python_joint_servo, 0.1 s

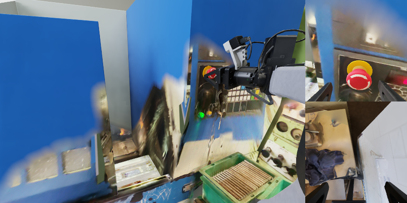R joints -13 76 99 -85 -5 -11, 271 -353 327, 48 -1 -88, 0 -100 1, 92. L joints 53 59 55 1 -52 -12, 81 642 394, -26 96 -2, 95 26 15, 76. Camera -262 179 450, 23 93 -28, 97 -24 0
right.servo_j([-0.219, 1.321, 1.736, -1.480, -0.080, -0.198])
right.gripper.move(0.092)
left.servo_j([0.921, 1.033, 0.967, 0.026, -0.909, -0.204])
left.gripper.move(0.076)

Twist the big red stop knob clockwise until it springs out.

left.servo_j([0.966, 1.082, 0.988, 0.073, -0.855, -0.202])
left.gripper.move(0.075)
